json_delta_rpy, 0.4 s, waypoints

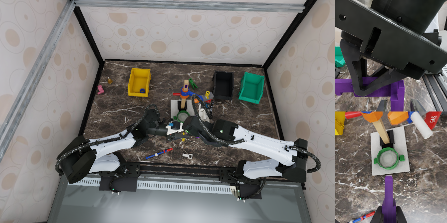R 185 -60 212, 60 16 -78, -2 -98 -21, 14. L 142 -20 209, -2 -98 -20, -99 5 -14, 29. Camera -156 48 978, 46 3 -89, 5 -100 0

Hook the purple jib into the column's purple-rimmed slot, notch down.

{"right": {"position": {"x": 0.0, "y": 0.0, "z": 0.1}, "grip": 0.00}, "left": {"position": {"x": 1.9, "y": -8.4, "z": -2.7}, "rotation": {"roll": 0.5, "pitch": 0.6, "yaw": 1.0}}}
